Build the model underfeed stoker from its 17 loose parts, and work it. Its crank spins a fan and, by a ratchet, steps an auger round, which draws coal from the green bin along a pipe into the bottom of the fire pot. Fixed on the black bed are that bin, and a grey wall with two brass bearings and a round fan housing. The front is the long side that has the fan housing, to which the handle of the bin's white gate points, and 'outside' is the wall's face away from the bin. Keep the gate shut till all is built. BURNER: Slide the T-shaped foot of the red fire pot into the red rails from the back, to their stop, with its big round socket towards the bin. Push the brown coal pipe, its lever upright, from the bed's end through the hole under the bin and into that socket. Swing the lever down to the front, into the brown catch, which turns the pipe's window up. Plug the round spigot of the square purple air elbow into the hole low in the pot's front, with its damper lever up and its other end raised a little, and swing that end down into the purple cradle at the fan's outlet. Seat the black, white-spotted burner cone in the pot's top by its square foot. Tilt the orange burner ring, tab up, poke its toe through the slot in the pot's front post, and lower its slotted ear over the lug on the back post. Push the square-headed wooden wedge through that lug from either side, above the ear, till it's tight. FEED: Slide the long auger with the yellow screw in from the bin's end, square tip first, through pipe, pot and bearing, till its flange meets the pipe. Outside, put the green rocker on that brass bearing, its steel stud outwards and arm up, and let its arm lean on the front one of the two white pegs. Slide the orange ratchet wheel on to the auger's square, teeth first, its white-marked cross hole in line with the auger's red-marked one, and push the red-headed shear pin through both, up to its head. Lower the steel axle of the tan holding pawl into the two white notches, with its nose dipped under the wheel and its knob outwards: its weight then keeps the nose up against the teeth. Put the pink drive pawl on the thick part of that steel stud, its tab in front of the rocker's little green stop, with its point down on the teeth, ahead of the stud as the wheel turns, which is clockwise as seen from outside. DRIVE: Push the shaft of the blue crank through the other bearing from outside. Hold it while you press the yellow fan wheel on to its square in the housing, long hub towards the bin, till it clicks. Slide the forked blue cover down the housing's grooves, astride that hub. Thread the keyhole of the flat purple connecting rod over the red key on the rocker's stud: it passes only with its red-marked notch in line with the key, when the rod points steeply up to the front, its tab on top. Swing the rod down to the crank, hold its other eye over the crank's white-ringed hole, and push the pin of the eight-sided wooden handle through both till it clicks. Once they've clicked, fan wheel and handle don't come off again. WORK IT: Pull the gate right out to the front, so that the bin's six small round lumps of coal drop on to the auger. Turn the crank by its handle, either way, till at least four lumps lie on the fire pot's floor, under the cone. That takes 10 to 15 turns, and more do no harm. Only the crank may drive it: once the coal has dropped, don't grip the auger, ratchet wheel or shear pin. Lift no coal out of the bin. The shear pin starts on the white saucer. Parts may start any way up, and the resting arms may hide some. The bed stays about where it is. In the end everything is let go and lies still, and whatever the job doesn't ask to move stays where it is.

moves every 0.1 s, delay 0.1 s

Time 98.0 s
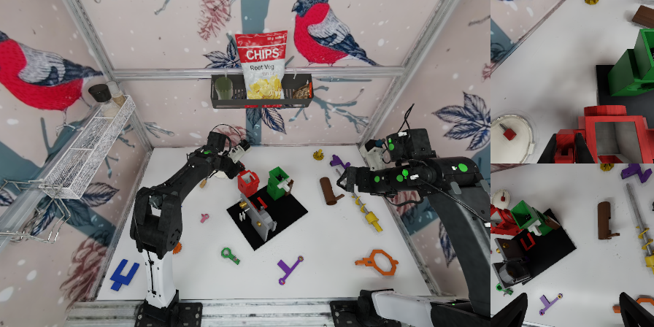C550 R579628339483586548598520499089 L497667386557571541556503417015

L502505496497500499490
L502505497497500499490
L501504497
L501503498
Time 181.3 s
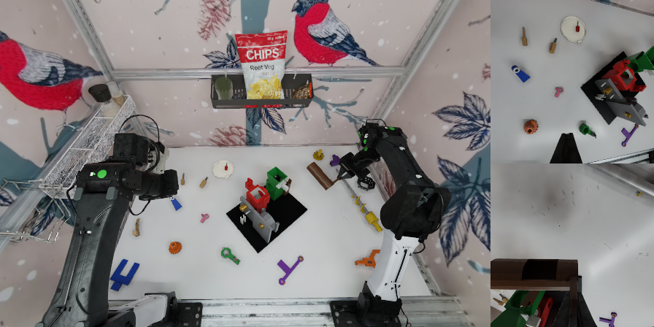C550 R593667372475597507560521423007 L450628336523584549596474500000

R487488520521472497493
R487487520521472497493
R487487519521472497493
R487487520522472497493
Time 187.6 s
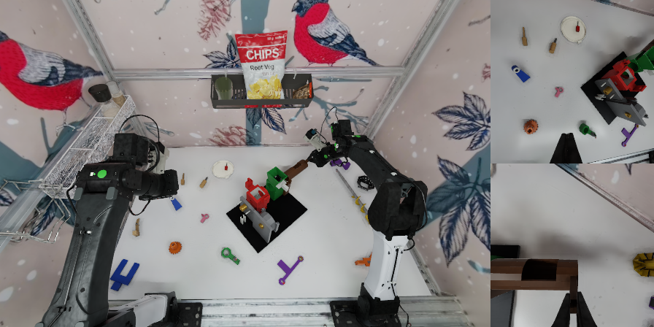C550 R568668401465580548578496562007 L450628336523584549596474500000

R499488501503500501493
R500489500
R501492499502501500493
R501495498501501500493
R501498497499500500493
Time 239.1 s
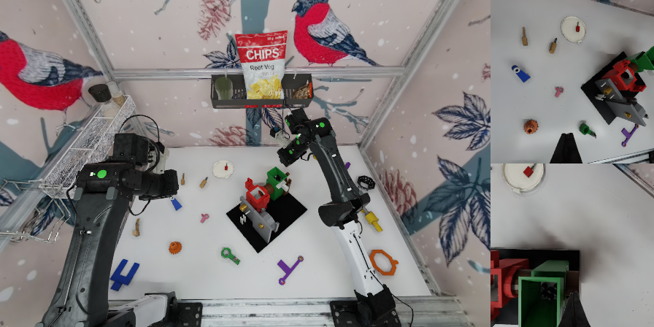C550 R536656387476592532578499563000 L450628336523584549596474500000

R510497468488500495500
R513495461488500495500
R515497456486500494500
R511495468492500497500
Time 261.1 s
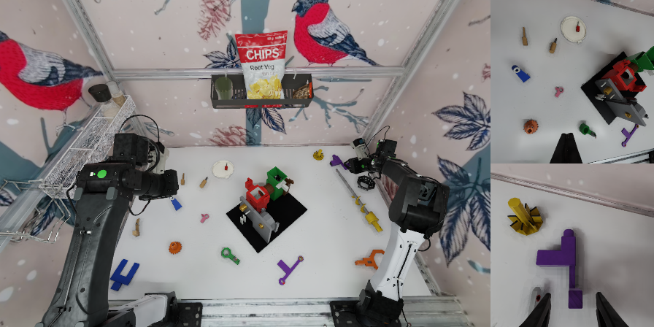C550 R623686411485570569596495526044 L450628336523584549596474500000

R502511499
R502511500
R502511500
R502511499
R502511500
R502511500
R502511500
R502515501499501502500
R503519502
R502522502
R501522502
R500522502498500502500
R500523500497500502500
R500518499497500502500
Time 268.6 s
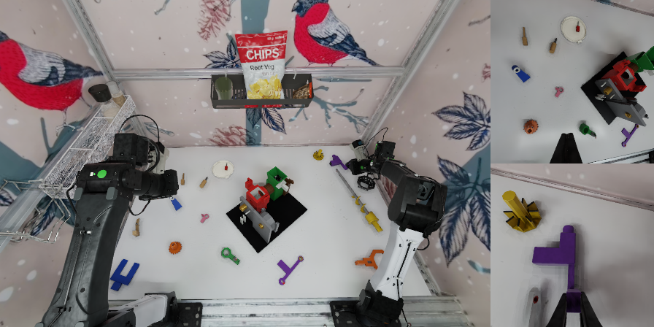C550 R623689410484571568596496526013 L450628336523584549596474500000

R489462476503499499490
R483459472505498499490
R483465476506498498490
R479471481506498499490
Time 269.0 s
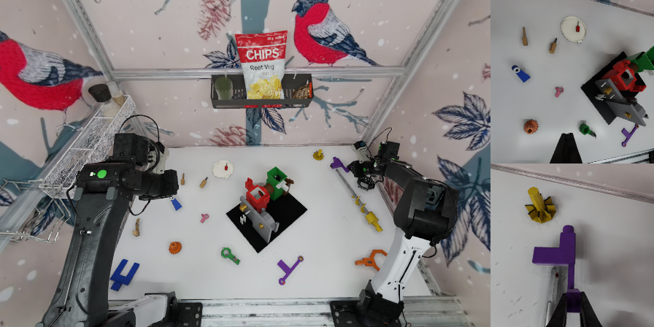C550 R620683401484573566596498526013 L450628336523584549596474500000

R475477481506498500490
R467482477505497502490
R463481477505497503490
R464479480506497504490
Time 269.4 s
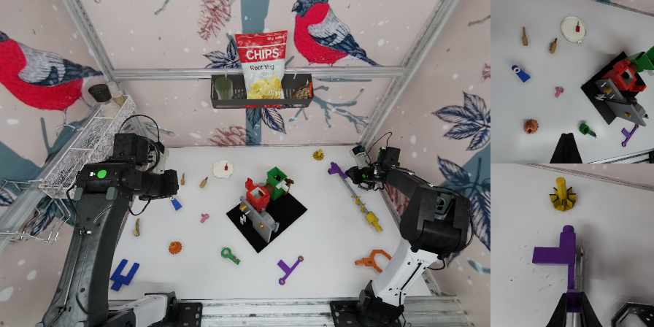C550 R611681389481574565596500528013 L450628336523584549596474500000

R464478481507497505490
R474480490507498504490
R473481489506498505490
R472482487506499506490
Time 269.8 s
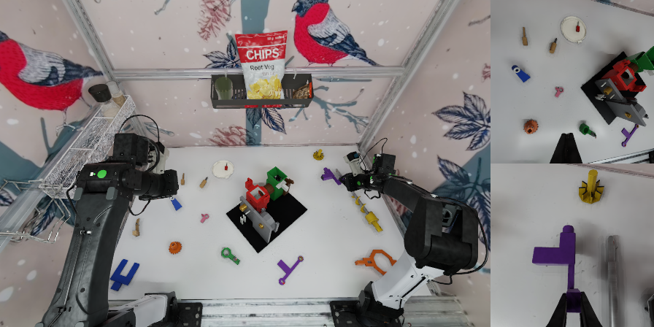C550 R603680382477573564595504530013 L450628336523584549596474500000

R466484479504499507490
R462483477504498507490
R463482478504498507490
R464483478504498507490
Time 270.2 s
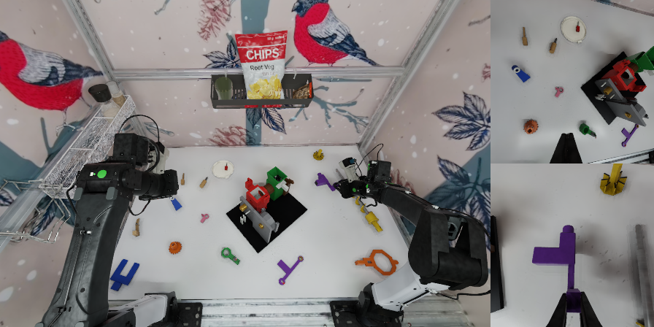C550 R593679373472572563595510531013 L450628336523584549596474500000

R465486477503497508490
R465487476502497508490
R465488475501497508490
R473488484502498506490
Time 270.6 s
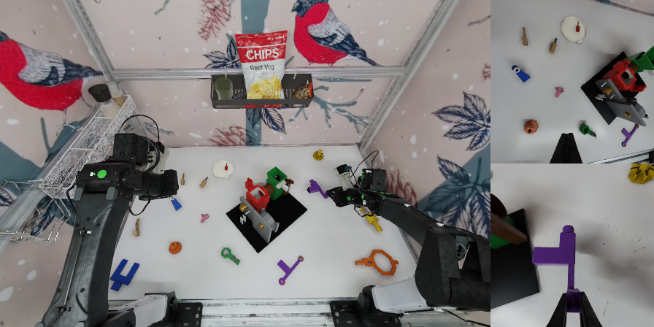C550 R581678362465572560593518533013 L450628336523584549596474500000

R473489483501497506490
R472491480499497506490
R467493473498495507490
R474493479499496506490
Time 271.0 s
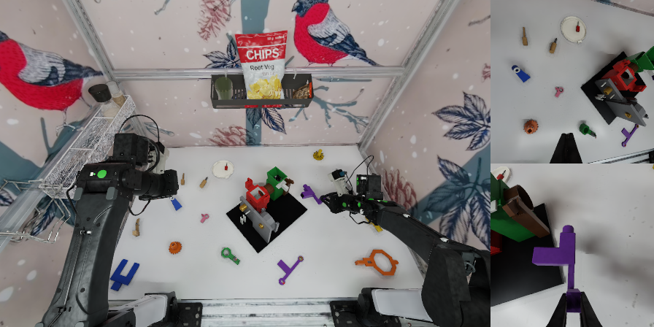C550 R573677355459571558591523536013 L450628336523584549596474500000

R474493479499495505490
R471494477499494505490
R465494471499492505490
R463495470499490504490
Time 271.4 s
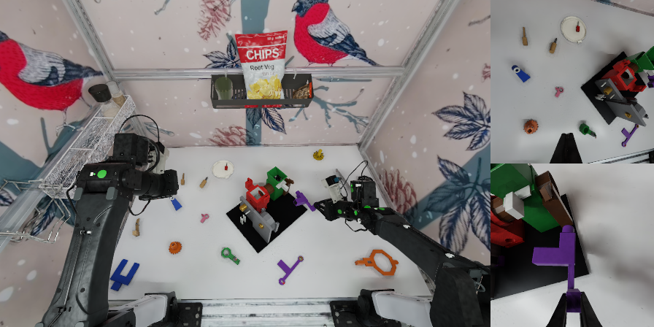C550 R565677348454570554588527540013 L450628336523584549596474500000

R463496471499488503490
R464497474500488502490
R463506479501488501490
R462512485502488500490
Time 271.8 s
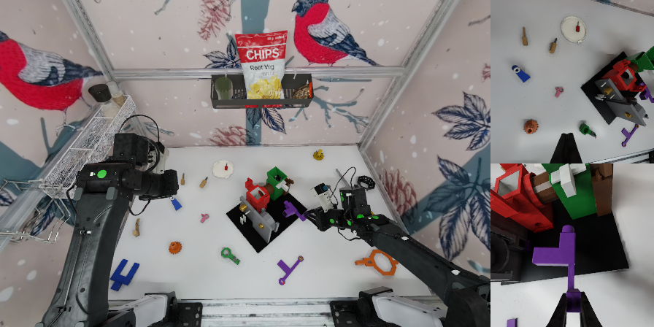C550 R554677338446570546581530550013 L450628336523584549596474500000

R471510494503492500490
R475512500504496500490
R478515502505499500490
R477516503505500500490
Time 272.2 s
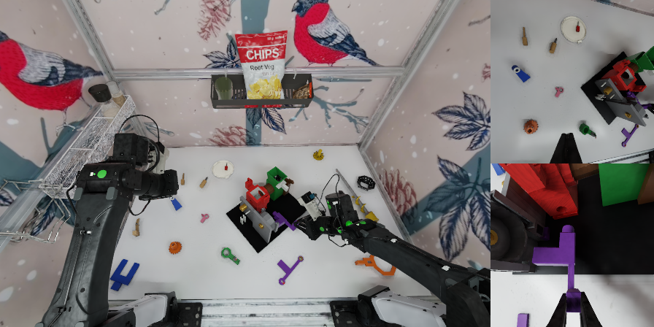C550 R544682332441571538575531558013 L450628336523584549596474500000

R479513505505501501490
R482500516507502502490
R485492521508503502490
R487490522507503502490
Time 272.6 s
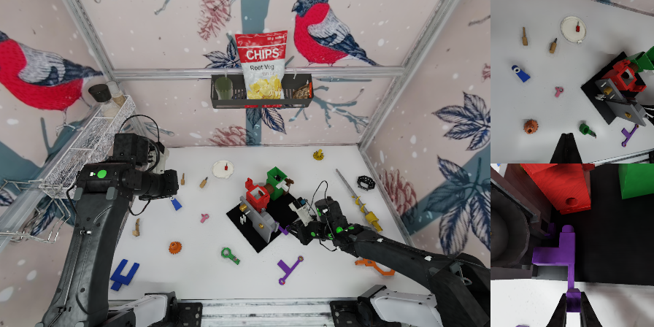C550 R538688332440571538574530560013 L450628336523584549596474500000

R488488521506503501490
R489488520506502501490
R490488519506502501490
R491489516506501501490
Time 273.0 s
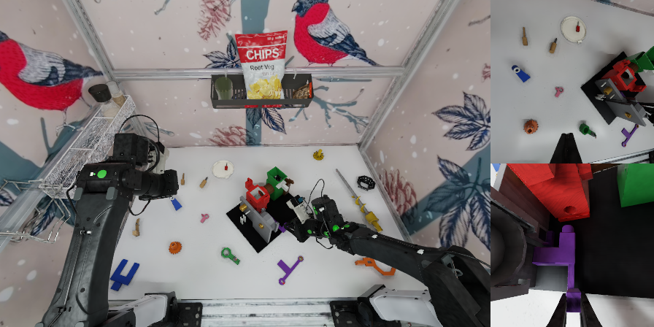C550 R537688334441570539575530559013 L450628336523584549596474500000

R492488515506501501490
R494490511505501501490
R496491508504500501490
R498492506504500500490
R498493505504500500490
R498493505504500500490
R498493505504500500490
R498493505504500500490
R498493505504500500490
R498493505504500500490
R498493504503500500490
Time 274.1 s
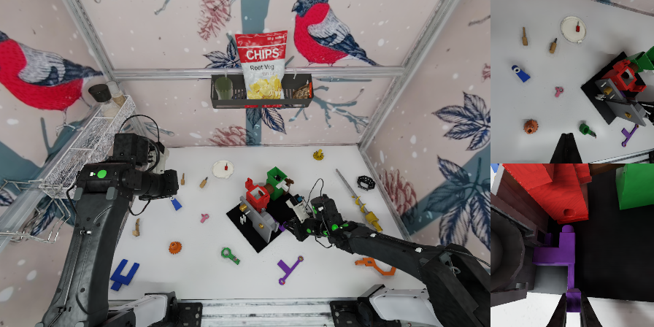C550 R536688335441570540575529559013 L450628336523584549596474500000

R498493504
R498494503
R498495503
R498495503
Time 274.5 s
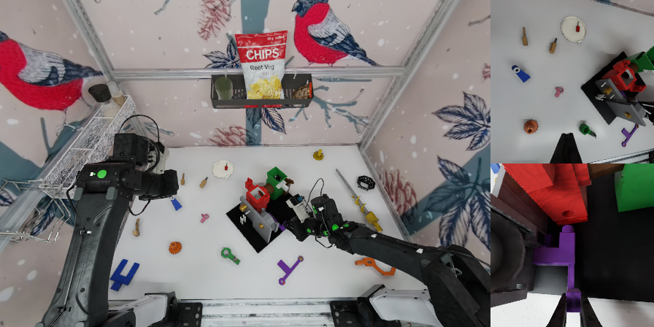C550 R536687335442570541575528559013 L450628336523584549596474500000

R498495503
R498495503
R498495503
R498496503
R498496503
R498498502
R499499501
hold
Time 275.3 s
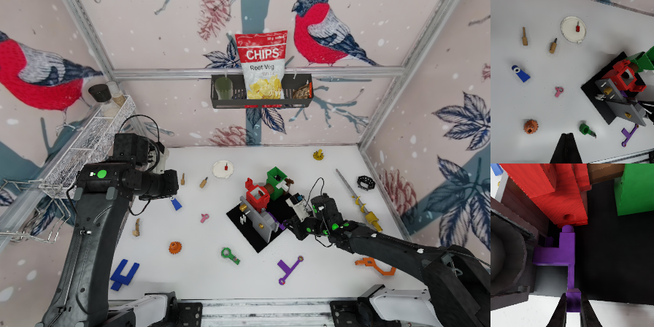C550 R536686336441570541575528560013 L450628336523584549596474500000

hold
R498499502
R498499504
R497499505
R497500505
R498503503
R498505502
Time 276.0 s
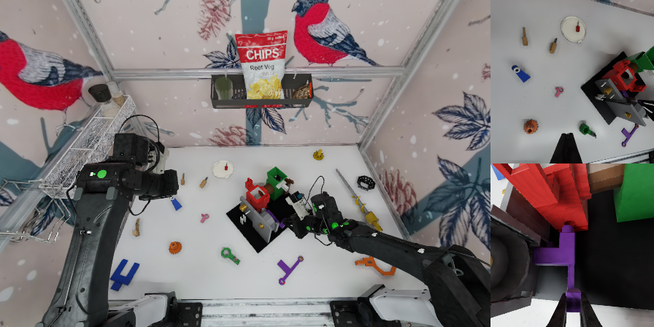C550 R535684337441568543575528560013 L450628336523584549596474500000

R499506501
R499506501
R499506501
R499506500
R499506500
R499506500
R499506500
R500506501
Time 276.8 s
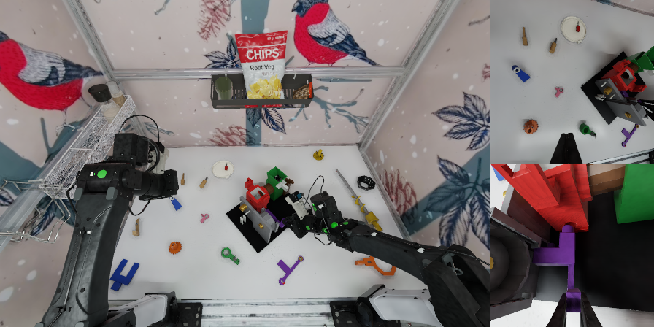C550 R535684337441568543575527560013 L450628336523584549596474500000

R500505501
R500503501
hold
hold
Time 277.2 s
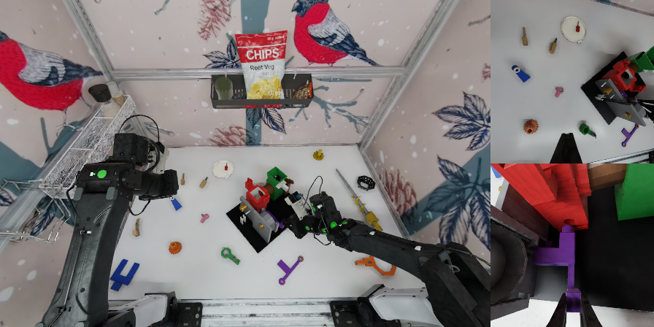C550 R535686337441569542575528560013 L450628336523584549596474500000

hold
hold
hold
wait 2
R499498501
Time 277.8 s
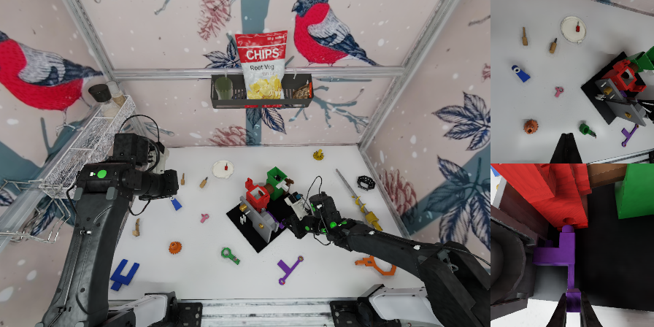C550 R535686337441570541575528560013 L450628336523584549596474500000

R500498501
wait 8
R499500502499500501490
R498501504
R498502503
R498503501
R500501497
R501500496
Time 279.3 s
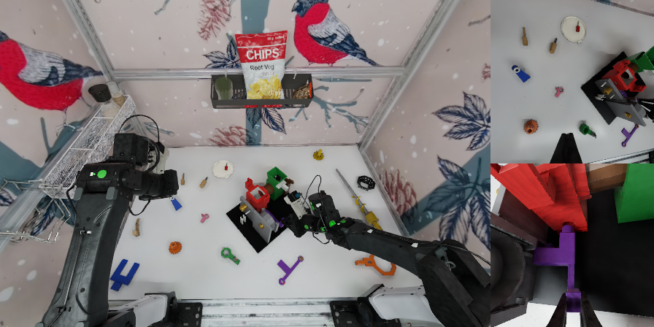C550 R535686338441569542575528560013 L450628336523584549596474500000

R501500496
R501500495
R501500495
R501500495
R501500495
R501500495
R501501496
R501502496
R501504496
R501504496
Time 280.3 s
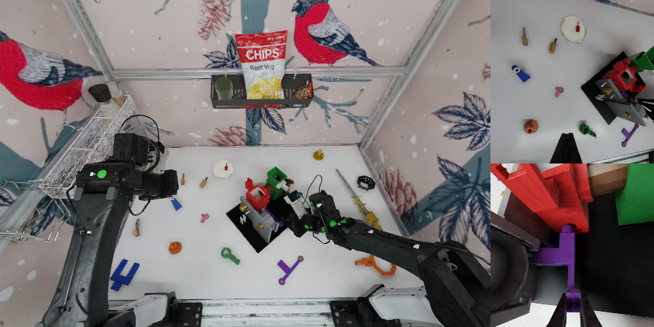C550 R534685338441569542575528560013 L450628336523584549596474500000

R501504496
R501504496
R502504496
R502504496
R501504496
R501504496
R501504496
R502504496
R501506497
R501508497498500499490
R501508497
R501508497
R501506497
R501504496
R502504496
R502504496
R502504497
R501504496
R501504496
R501504496
R502503497
R502503497
R502503497
R501503497
R501503497
R501503497
R501503498
R501503498
R501503498
R501503498
R501503498
R501503498
R500503498
R500503498
R501503498
R501502499
R501502499
R500502499
R500502500
R500502500
R500502501
R500502501
R500502501
R500502501
R500502501
